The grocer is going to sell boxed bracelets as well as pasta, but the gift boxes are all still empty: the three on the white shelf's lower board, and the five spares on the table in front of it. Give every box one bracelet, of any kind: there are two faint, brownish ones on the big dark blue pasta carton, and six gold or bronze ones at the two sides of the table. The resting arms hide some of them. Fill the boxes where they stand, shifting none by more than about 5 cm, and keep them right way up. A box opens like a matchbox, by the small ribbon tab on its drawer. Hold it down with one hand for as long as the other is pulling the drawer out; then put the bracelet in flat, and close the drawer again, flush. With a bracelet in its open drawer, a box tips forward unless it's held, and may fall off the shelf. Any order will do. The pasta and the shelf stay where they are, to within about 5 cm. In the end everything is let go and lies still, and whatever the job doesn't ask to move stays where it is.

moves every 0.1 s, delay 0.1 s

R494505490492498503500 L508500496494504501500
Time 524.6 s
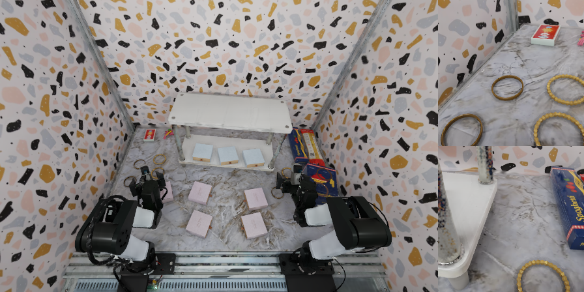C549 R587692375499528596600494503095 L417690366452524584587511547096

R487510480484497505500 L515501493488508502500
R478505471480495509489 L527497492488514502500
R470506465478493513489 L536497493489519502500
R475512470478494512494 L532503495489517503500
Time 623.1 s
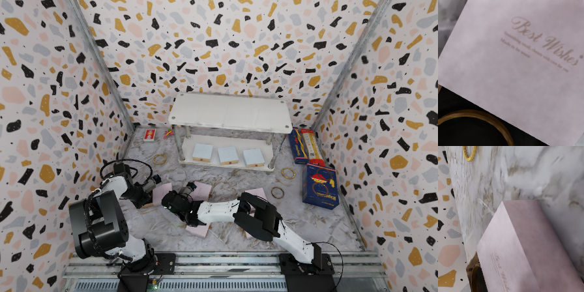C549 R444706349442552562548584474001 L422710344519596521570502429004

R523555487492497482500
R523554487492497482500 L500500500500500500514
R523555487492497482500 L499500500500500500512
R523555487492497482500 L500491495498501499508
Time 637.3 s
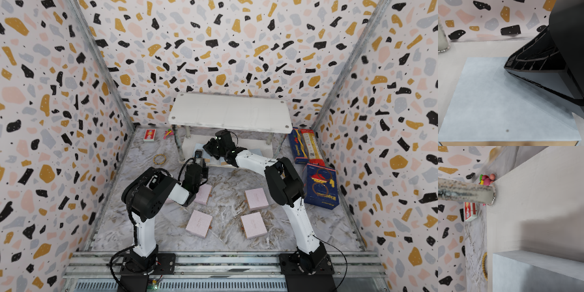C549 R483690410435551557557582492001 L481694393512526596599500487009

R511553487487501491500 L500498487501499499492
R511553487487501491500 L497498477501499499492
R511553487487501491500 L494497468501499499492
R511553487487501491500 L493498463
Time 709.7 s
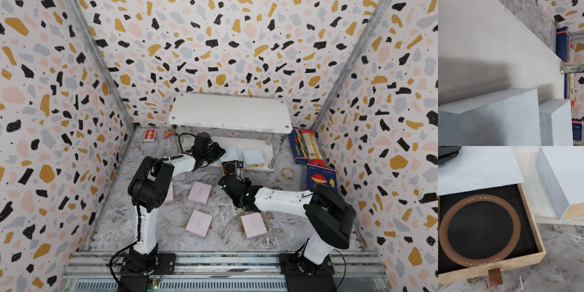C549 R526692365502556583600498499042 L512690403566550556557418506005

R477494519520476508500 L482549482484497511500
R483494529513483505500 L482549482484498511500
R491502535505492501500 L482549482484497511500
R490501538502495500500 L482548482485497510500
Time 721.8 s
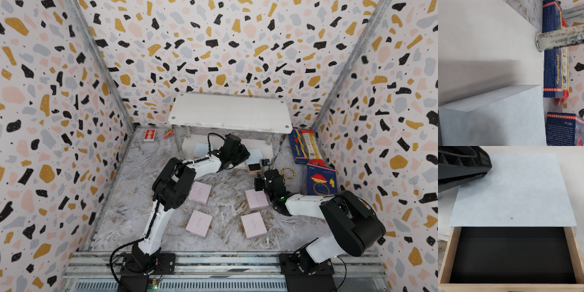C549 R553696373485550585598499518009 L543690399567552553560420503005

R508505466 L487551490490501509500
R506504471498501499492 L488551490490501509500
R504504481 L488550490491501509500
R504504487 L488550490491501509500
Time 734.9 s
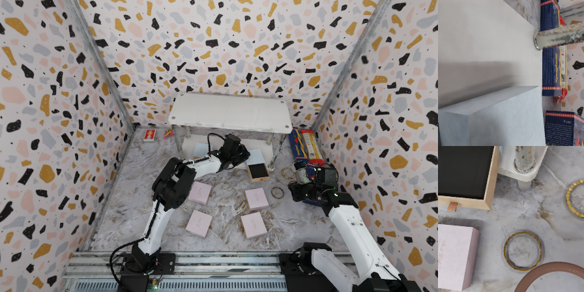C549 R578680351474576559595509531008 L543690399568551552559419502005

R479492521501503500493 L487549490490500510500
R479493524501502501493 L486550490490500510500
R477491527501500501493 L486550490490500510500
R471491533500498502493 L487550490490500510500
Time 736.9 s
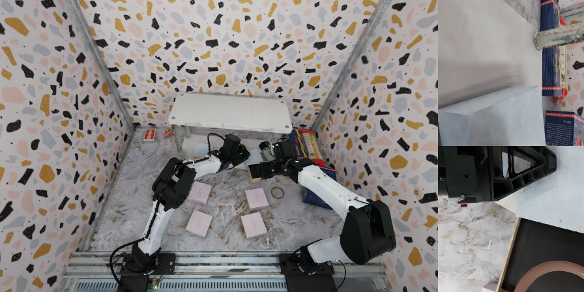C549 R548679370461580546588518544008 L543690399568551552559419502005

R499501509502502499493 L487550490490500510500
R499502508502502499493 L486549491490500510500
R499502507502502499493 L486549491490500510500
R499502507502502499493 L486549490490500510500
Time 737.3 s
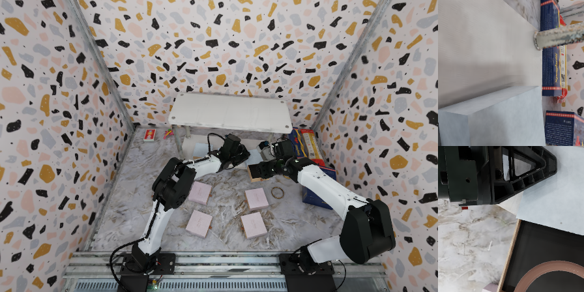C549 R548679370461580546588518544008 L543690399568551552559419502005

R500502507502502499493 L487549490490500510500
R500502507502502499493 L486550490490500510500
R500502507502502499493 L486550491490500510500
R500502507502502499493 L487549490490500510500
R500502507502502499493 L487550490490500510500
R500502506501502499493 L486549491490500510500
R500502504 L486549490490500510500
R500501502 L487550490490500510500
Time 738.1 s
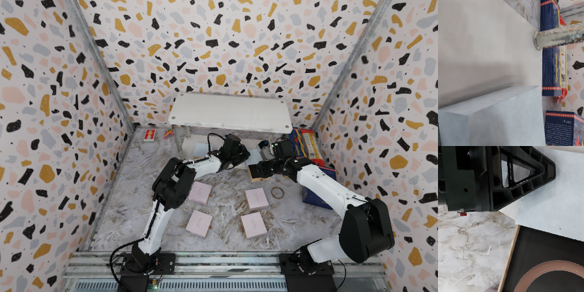C549 R547679372461579547588517543008 L543690399568551552559419502005

L486550490490500510500
L486549491490500510500
R495504507503501500493 L487549490490500510500
R490509513504502500493 L487549490490500510500
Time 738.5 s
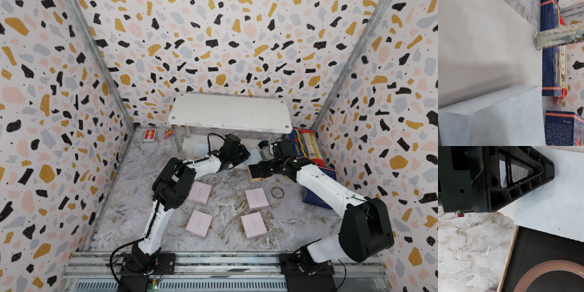C549 R547679372462579548589517543008 L543690399568551552559419502005

R489514513503502500493 L487549490490500510500
R491519509 L486550491490500510500
R496519504 L486549490490500510500
R499520500499501500493 L487550490490500510500
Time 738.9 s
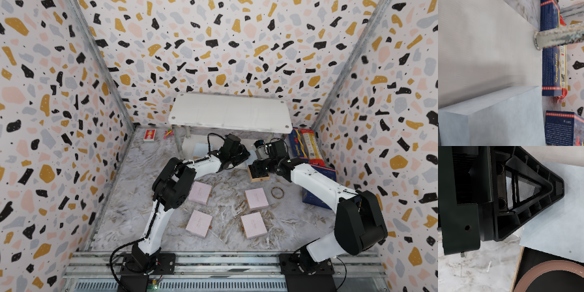C549 R543682376462577551589516543008 L543690399568551552559419502005

R502521496 L486550490490500510500
R502521495 L486549491490500510500
R505520495 L487549490490500510500
R508518497497500499493 L487549490490500510500
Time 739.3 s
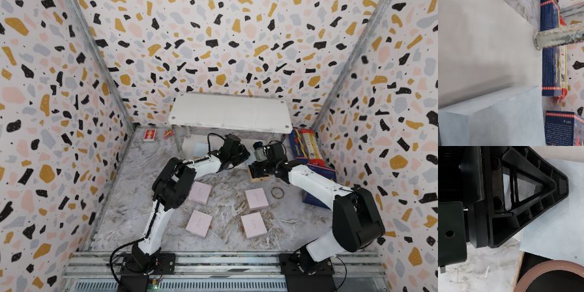C549 R543686376462577551589516543008 L543690399568551552559419502005

R509515500497500499493 L486550491490500510500
R509514502497500499493 L486550491490500510500
R509514503497500498493 L486549490490500510500
R508514503501500497493 L486550490490500510500
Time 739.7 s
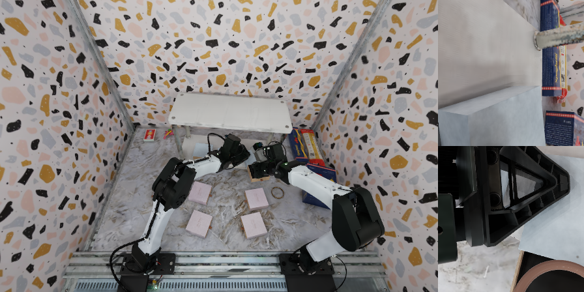C549 R543686376461577551589517543008 L543690399568551553559419502005

R506514502504500495493 L487550490490500510500
R506515500507500494493 L487550489490500510500
R507516499509501493493 L487550489489500510500
R508517495508501492493 L488550488489501510500
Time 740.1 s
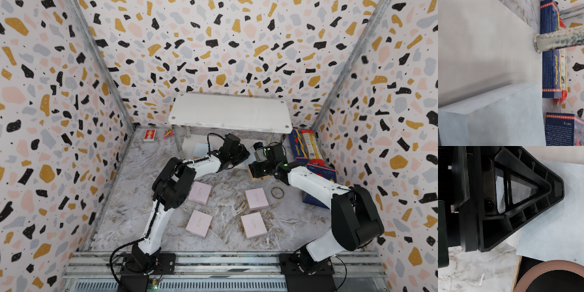C549 R543687378462574556589513543008 L543690400568550553559419501005

R508518490506500492493 L488550488489501510500
R508517489502500493493 L488550488489501510500
R508515489499500495493 L488550488489501510500
R508514489497500496493 L488550488489501510500
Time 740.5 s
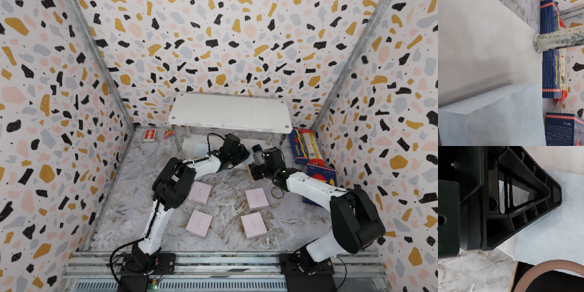C549 R543688379465569563590506544008 L543690400568550553559419501005

R508514489497500496493 L488549488489501510500
R508514489497500496493 L488549488489500510500
R508514489496500496493 L488549488489500510500
R508514489496500496493 L488549488489500510500
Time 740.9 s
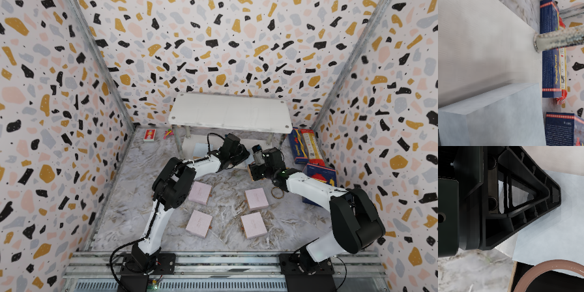C549 R543688379465569563590505544008 L543690400568550553559419501005

R508514489496500496493 L488549488489500510500
R508514489496500496493 L488549488489500510500
R508514489496500496493 L488549488489500510500
R508514489496500496493 L488549488489500510500
R508514489496500497493 L488549488489500510500
R507513490495501497493 L488549488489500510500
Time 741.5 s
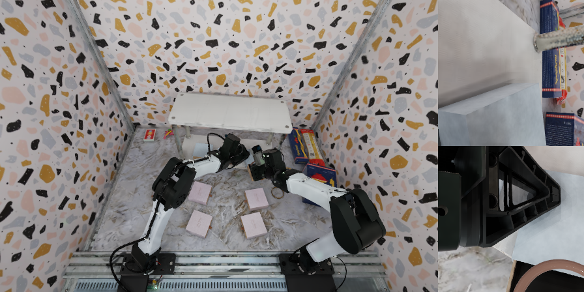C549 R543688379465568564589503545007 L543690400568550553559419501005

R506512491495501498493 L488549488489500510500
R505512491494501498493 L488549488489500510500
R505512491494501498493 L488549488489500510500
R505512491494501498493 L488549488489500510500
R505512491494501498493 L488549488489500510500
R505512491494501498493 L488549488489500510500
R505512492495501498493 L488549488489500510500
R504510493495501498493 L488549488489500510500
R504510494495501499493 L488549488489500510500
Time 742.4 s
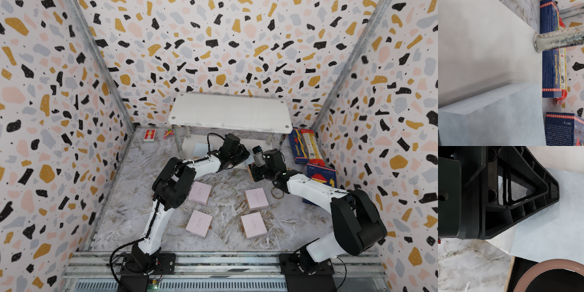C549 R544688378466569564589503545007 L543690400568550553559419501005

R504510494496501499493 L488549488489500510500
R504510494496501499493 L488549488489500510500
R503507494495501499493 L488549488489500510500
R502503494495501499493 L488549488489500510500
R503502492491501500493 L488549488489500510500
R503500491488501501493 L488549488489500510500
R501499491485500504493 L488549488489500510500
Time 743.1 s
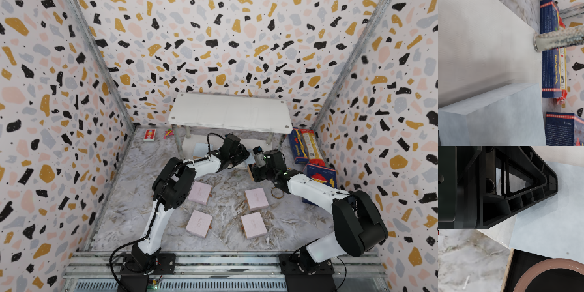C549 R545690376468573561590503544007 L543690400569550553559419501005

R496489498488499508493 L487549488489500510500
R495490504491499509493 L488548488489500510500
R493490510495499508493 L487548488489500510500
R493491511498500507493 L487548488489500510500
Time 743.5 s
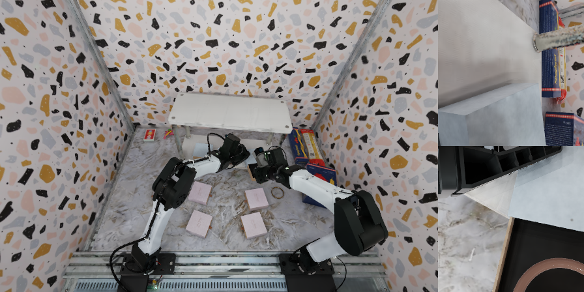C549 R547691373467580550590510542007 L543690400569550553558419501005

R493492511500500506493 L487548488490500510500
R493492510501499505493 L487548488490500510500
R493492510501499505493 L487548488489500510500
R493493510501499505493 L487549488489500510500
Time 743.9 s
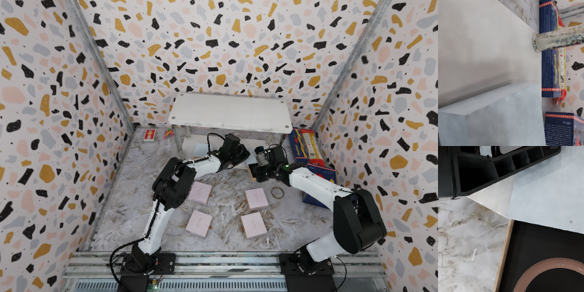C549 R547690373467581548590512541007 L543690400569550553558419501005

R493493510502499505493 L487549488489500510500
R493493510502499505493 L487549488489500510500
R493493510502499505493 L487549488489500510500
R493493510502499505493 L487549488489500510500
R493493510502499505493 L487549488489500510500
R493493510502499505493 L487549488489500510500
R493493509502499504493 L487549488489500510500
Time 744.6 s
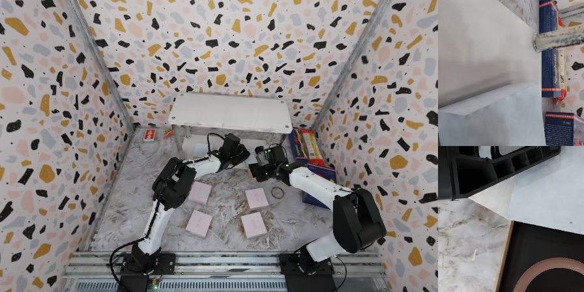C549 R546690373466581548590513541007 L543690400569550553558419501005

R493493507502499503493 L487549488489500510500
R494494505502499503493 L487549488489500510500
R494494504502499503493 L487549488489500510500
R494494504502499503493 L487549488489500510500
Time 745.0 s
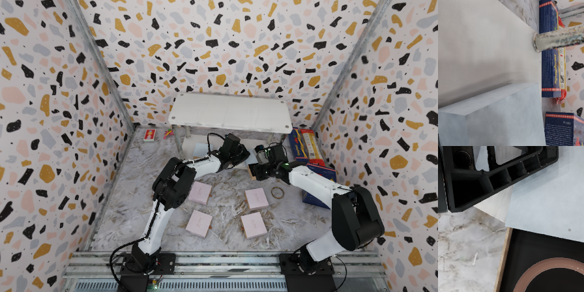C549 R546690374465581548590515541007 L543690400569550553558419501005

R494494504503499502493 L487549488489500510500
R495494504503499502493 L487549488489500510500
R495494504503499502493 L487549488489500510500
R495494504503499502493 L487549488489500510500
R495494504503498502493 L487549488489500510500
R495494504503498502493 L487549488489500510500
R495494504503498502493 L487549488489500510500
R494494504503498502493 L487549488489500510500
R494494504503498502493 L487549488489500510500
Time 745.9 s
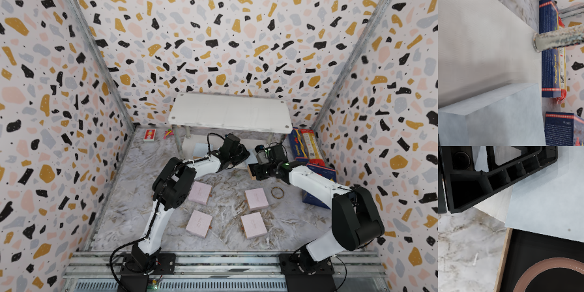C549 R546690374465581548590515540007 L543690400569550553558419501005

R495494504503499502493 L487549488489500510500
R496494504503499501493 L487549488489500510500
R497494504503499501493 L487549488489500510500
R497495504503499501493 L487549488489500510500
R496495501503499501493 L487549488489500510500
R494496498503498501493 L487549488489500510500
R496496496503499501493 L487549488489500510500
R497496494503499501493 L487549488489500510500
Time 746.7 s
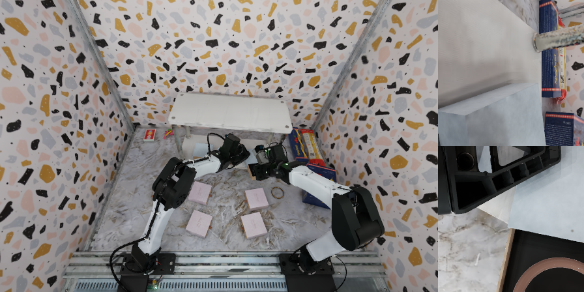C549 R546690374464580548590516541007 L543690400569550553558419501005

R498495493 L487549488489500510500
R498494492 L487549488489500510500
R497491493 L487549488489500510500
R497488494501499500493 L487549488489500510500
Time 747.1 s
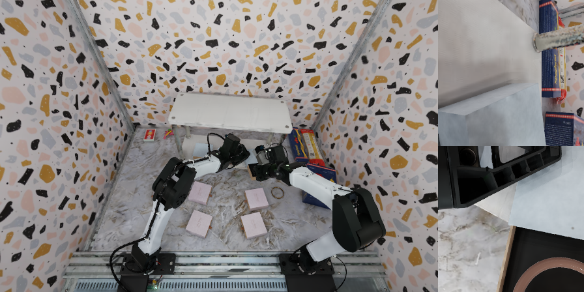C549 R546690374464580548590516541007 L543690400569550553558419501005

R496486498502499500493 L487549488489500510500
R496483503504499500493 L487549488489500510500
R495484507506499500493 L487549488489500510500
R495484511507499500493 L487549488489500510500
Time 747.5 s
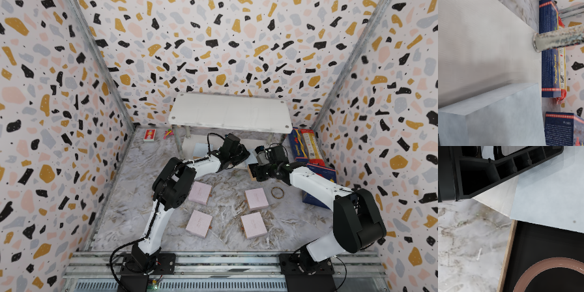C549 R546690373464581547590516541007 L543690400569550553558419501005

R495485513508500500493 L487549488489500510500
R494486514509499499493 L487549488489500510500
R494488515510499499493 L487549488489500510500
R495489514510499499493 L487549488489500510500
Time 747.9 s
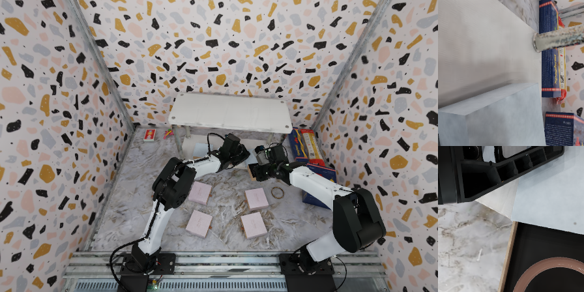C549 R546690373464581547590516541007 L543690400569550553558419501005

R496490512509500499493 L487549488489500510500
R496490510508500499493 L487549488489500510500
R497491508507499499493 L487549488489500510500
R498492508506500499493 L487549488489500510500
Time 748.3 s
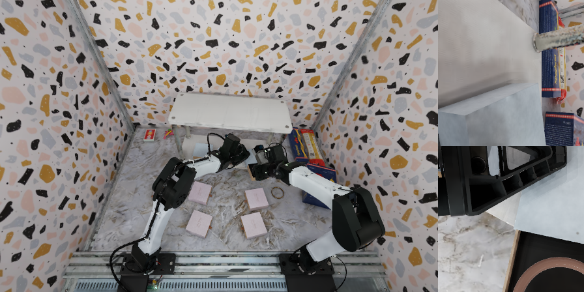C549 R545689374463580548590516542007 L543690400569550553558419501005

R498492508506500499493 L487549488489500510500
R498492508506500499493 L487549488489500510500
R498491508506500499493 L487549488489500510500
R498491508507500499493 L487549488489500510500
R498491508507500499493 L487549488489500510500
R498491508507500499493 L487549488489500510500
R498491507506500499493 L487549488489500510500
R498491507506500499493 L487549488489500510500
R499492506505500499493 L487549488489500510500
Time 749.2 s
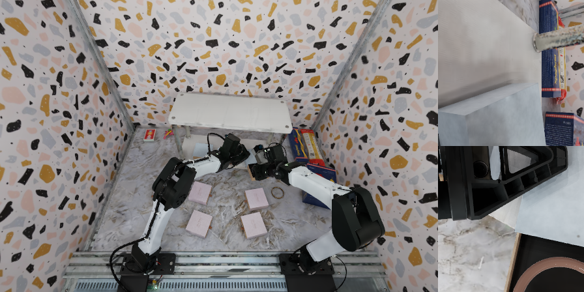C549 R544689375463579549589516542007 L543690400569550553558419501005

R499493506505500499493 L487549488489500510500
R499493506505500499493 L487549488489500510500
R499493505505500499493 L487549488489500510500
R499493505505500499493 L487549488489500510500
R499493505505500499493 L487549488489500510500
R499493505505500499493 L487549488489500510500
R499493504504500499493 L487549488489500510500
R499494504504500499493 L487549488489500510500
R500494504504500499493 L487549488489500510500
R499494504504500499493 L487549488489500510500
R500494504504500499493 L487549488489500510500
R500494504504500499493 L487549488489500510500
R499494504504500499493 L487549488489500510500
R500494506505500498493 L487549488489500510500
R500494507505500498493 L487549488489500510500
R500494509506500498493 L487549488489500510500
R500494510506500498493 L487549488489500510500
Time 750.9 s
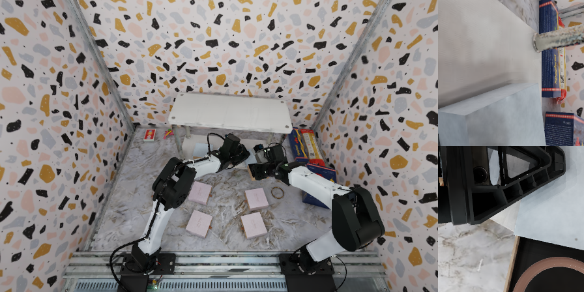C549 R544689375464579550590515542007 L543690400569550553558419501005

R499494509506500498493 L487549488489500510500
R499494508505500498493 L487549488489500510500
R499493507505500499493 L487548488489500510500
R499493507505500499493 L487549488489500510500
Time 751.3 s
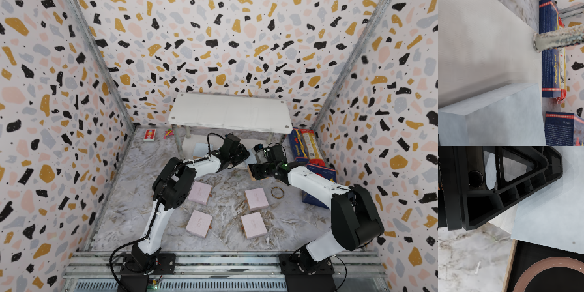C549 R545689376464578551590514541007 L543690400569550553558419501005

R499493507505500499493 L487549488489500510500
R499493506505500499493 L487549488489500510500
R499493506505500499493 L487549488489500510500
R499493506505500499493 L487549488489500510500
R499494506505500499493 L487549488489500510500
R499494505505500499493 L487549488489500510500
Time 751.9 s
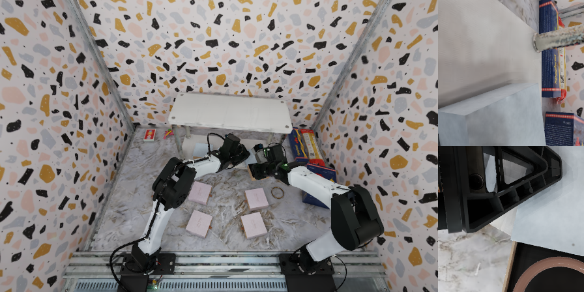C549 R544689376464578551590514541007 L543690400569550553558419501005

R499494505504500499493 L487549488489500510500
R500495505504500499493 L487549488489500510500
R500495504504500499493 L487549488489500510500
R500495504504500499493 L487549488489500510500
R499495504504500499493 L487549488489500510500
R499495504504500499493 L487549488489500510500
R500495504504500498493 L487549488489500510500
R500495504504500499493 L487549488489500510500
R500495504504500499493 L487549488489500510500
R499495504504500499493 L487549488489500510500
R499495504504500499493 L487549488489500510500
R499495504504500499493 L487549488489500510500
R499495504504500499493 L487549488489500510500
R499495504504500499493 L487549488489500510500
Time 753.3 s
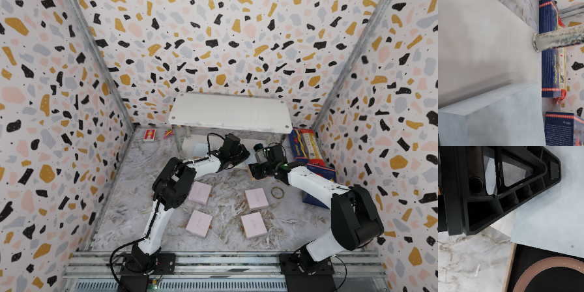C549 R544689377464578552590514541007 L543690400569550553558419501005

R500495504503500499493 L487549488489500510500
R501496503 L487549488489500510500
R501497502 L487549488489500510500
R501497502 L487549488489500510500
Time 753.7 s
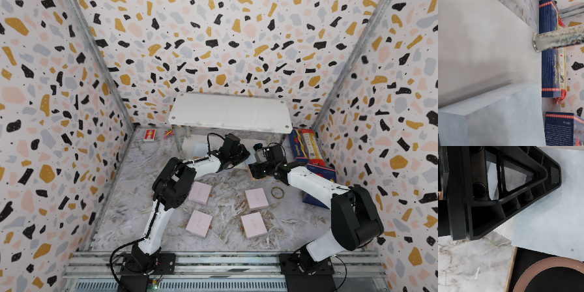C549 R544688377465577553590513541007 L543690400569550553558419501005

R501500501501500499493 L487549488489500510500
R502503501500500498493 L487549488489500510500
R502504501 L487549488489500510500
R503506500 L487549488489500510500
R503509499498500497493 L487549488489500510500
R503508499498500497493 L487549488489500510500
R503509498498500498493 L487549488489500510500
R503508497498500498493 L487549488489500510500
R502507497 L487549488489500510500
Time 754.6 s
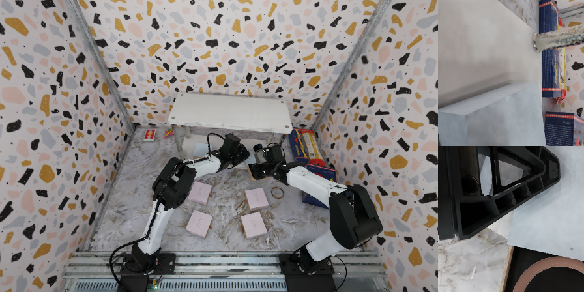C549 R545690377466578552590512541007 L543690400569550553558419501005

R502506497 L487549488489500510500
R502506498 L487549488489500510500
R502505498 L487549488489500510500
R502505497 L487549488489500510500
R502505497 L487549488489500510500
R501505498 L487549488489500510500
R502505498 L487549488489500510500
R502505498 L487549488489500510500
R501505498 L487549488489500510500
R501505498 L487549488489500510500
R502505498 L487549488489500510500
R502504498 L487549488489500510500
R501504498 L487549488489500510500
R501504498 L487549488489500510500
R501504498 L487549488489500510500
R501505498 L487549488489500510500
R502505498 L487549488489500510500
R501504498 L487549488489500510500
R501504498 L487549488489500510500
R502504498 L487549488489500510500
R501504498 L487549488489500510500
R501504498 L487549488489500510500
R502504498 L487549488489500510500
R502504498 L487549488489500510500
R501504498499499499514 L487549488489500510500
R501505498498499499507 L487549488489500510500
R501504498498499499505 L487548488489500510500
